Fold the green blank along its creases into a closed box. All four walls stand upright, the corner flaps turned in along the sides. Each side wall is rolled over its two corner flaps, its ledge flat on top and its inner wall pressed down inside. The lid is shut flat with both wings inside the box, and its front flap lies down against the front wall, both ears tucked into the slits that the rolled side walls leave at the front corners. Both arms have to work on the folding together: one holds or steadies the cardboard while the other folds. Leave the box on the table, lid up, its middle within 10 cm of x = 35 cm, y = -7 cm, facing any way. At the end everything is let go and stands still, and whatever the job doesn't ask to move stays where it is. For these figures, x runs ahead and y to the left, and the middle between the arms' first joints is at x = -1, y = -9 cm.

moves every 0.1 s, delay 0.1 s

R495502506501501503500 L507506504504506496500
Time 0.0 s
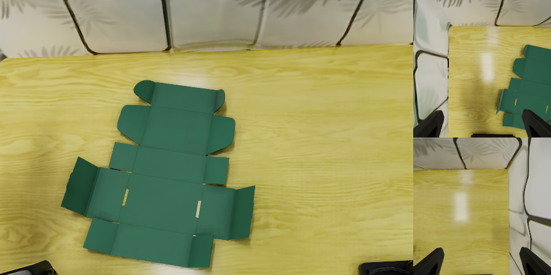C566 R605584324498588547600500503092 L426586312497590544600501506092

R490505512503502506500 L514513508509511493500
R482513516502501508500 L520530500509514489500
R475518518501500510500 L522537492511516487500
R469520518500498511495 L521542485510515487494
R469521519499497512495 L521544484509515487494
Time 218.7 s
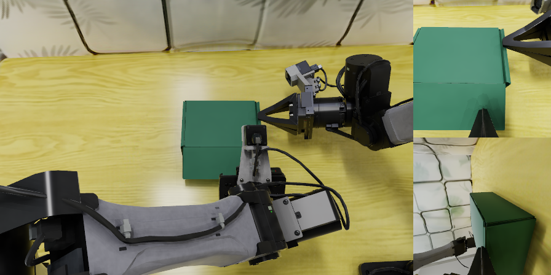C566 R529643326403524508524597499000 L521644301499565576600500501000

L500505506505501498500
L499507508507500498500
L499510508508500499500
L499512508509501501500
L498516508508501502500
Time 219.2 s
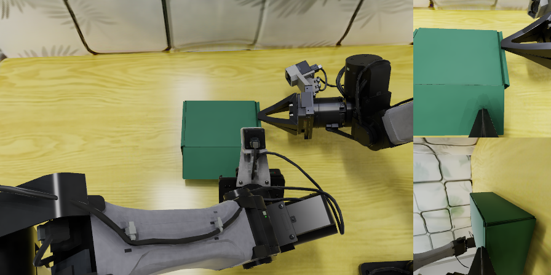C566 R529643326403524508524597499000 L522645302502560580600497501000

L497515509508501502500
L498514509508501502500
L497513511507501502500
L496513512507501502500
L494513513506500503500
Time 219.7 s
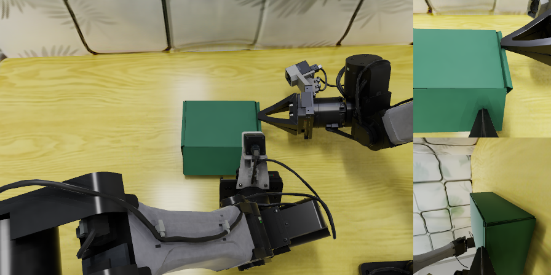C566 R529643326403524508524597499000 L522649305502554584600498499000

L492513510504500503500
L491513508503500503500
L489513504501499504500
L488513502500499504500
L489511501499499504500
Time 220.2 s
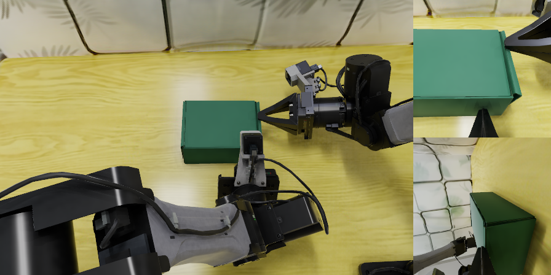C566 R529643326403524508524597499000 L522652307501551586600499499000

L490509501499499503500
L490509501499499503500
L490509501499499503500
L490509501499499503500
L490509501499500503500
L491508500500500503500
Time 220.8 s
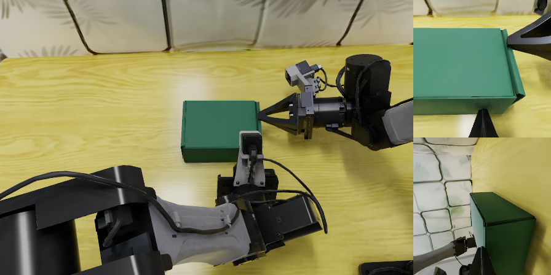C566 R529643326403524508524597499000 L521652308501551586600500500000

L495506500
hold
L502499500
L502498500
hold
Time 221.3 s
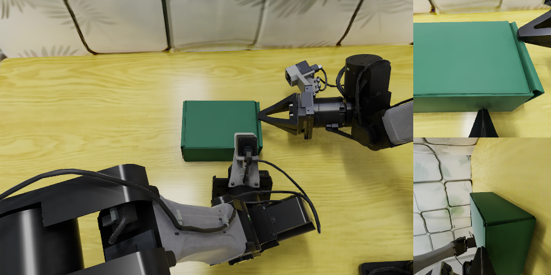C566 R529643326403524508524597499000 L519655308499551586600502500000

hold
R500500501 L501499501
R499500501500501500500 L502498501
L502499503
R498500501 L502499504
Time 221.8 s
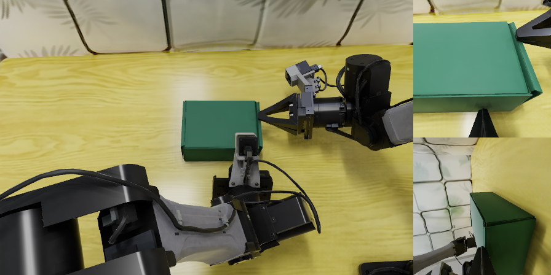C566 R529643326403524508524597499000 L519654308500551586600502499000

R498500501 L501499504
R498501501 L500499505
R498501501 L500500504
R498501501 L500500503
R498501501 L499500503
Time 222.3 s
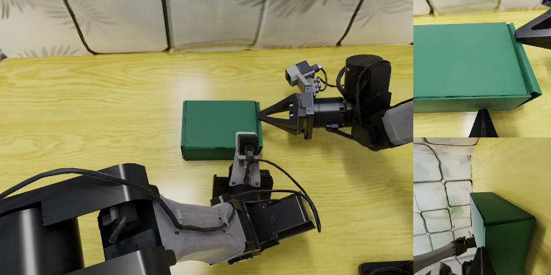C566 R529643326403524509524597499000 L519654308500551586600503499000

R498501501 L499500503
R498501501 L499500503
R498501500 L499499503
R498501500 L499500503
R498501500 L499500503
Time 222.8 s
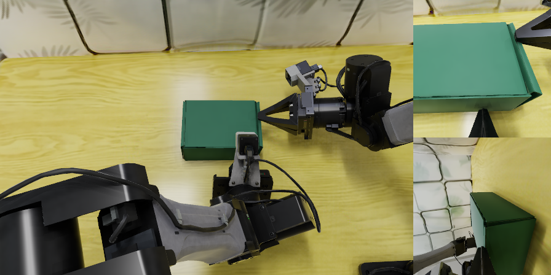C566 R529643326403524509524597499000 L519654308500551586600503499000

R498501501 L499500503
R498501501 L500500503
R498501501 L500500502
R498501501 L500500502
R498501501
R498501500
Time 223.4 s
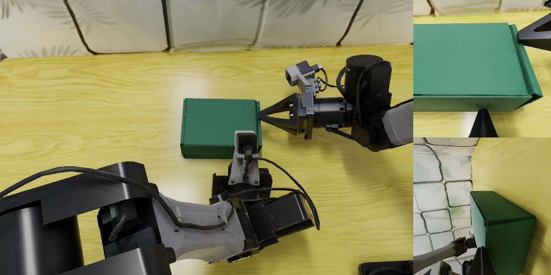C566 R529643326403524509524597499000 L519654309499551586600502499000

R498501500
R498501500 L498500497499499500500
R498501500 L496500495499498500500
R498502500499500499500 L496501492
R498503499498500498500 L495502489498498501500
R499502498497500498500 L491498483496499501500
R499501497496500498500 L486494477495500501500
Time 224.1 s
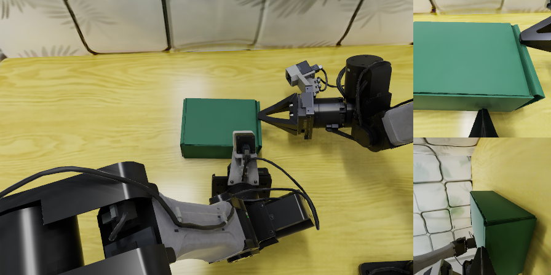C566 R529643326403524509524597499000 L518655309499551586600500501000

R499497497496500498500 L480486470493502499500
R500493497496500498500 L476477463492504497500
R500493497496500497500 L474472465489506494514
R501494497498500497500 L471475468487507494508
R507497493498500494500 L464480472485507496512
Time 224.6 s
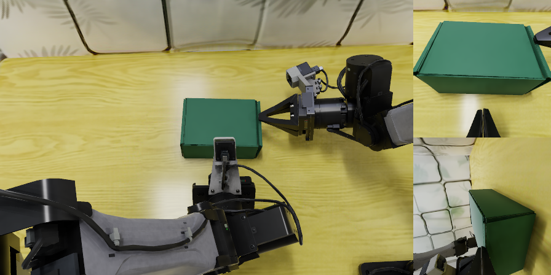C566 R530643325404525508525597495000 L510648301502556583600496500006

R513499489498500491500 L460484473484507497506
R522498484499501488500 L457484477485506497517
R527496480500502486500 L457483479485506497513
R529484485508503488514 L465484482489505496519
R527476489513503489507 L473485486492504495513
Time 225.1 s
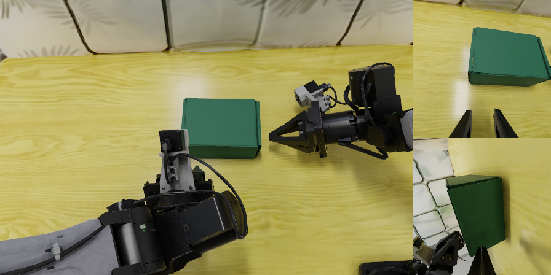C566 R536647316409540505539591483002 L495637297511564576599483499030

R524476488515502490512 L485492489495503497519
R523477488514502491506 L493496493498502498513
R518475495515502495523 L498501492498503500514
R514472502516502498518 L499502492498503501508
R505471511517501502527 L500501492498503500500
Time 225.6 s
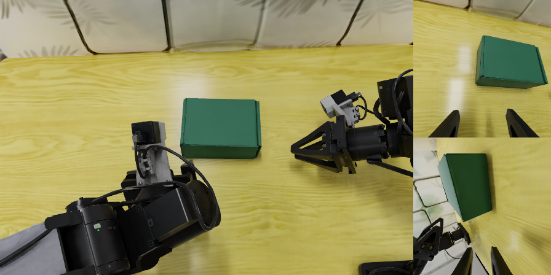C566 R545644307415552509550585485028 L490633297514565575597477501057

R500471516517500504518 L500501492498503500500
R497473518516500505519 L500501493498503500500
R497474518515500505510 L500501492498503500500
R497474518515500505505 L500501493498503500500
R497474518515500505500 L499501494
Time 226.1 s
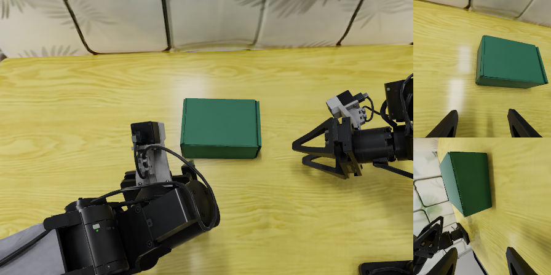C566 R546643306415552511551585486060 L490633297515565575597477501059

R497474518515500505500 L500502495
R497474518515500505500 L500502496
R497476517515500504500 L500501498
R497480515512499504500
R497485511509499503500
